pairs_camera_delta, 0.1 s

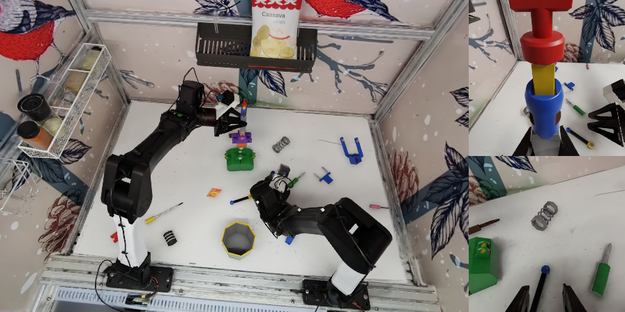R 148 81 959, 21 -55 81, 94 35 -1, 29. L 27 -112 855, 96 8 28, 7 87 -49, 18. Camera 935, 1 -53 -85

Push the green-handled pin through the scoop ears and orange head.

R: position x=+22 y=+16 z=+1 rotation rx=-4.8 ry=+9.2 rz=+10.0 grip=-1 | L: position x=-1 y=+9 z=+9 rotation rx=-1.9 ry=+1.5 rz=+1.9 grip=-18
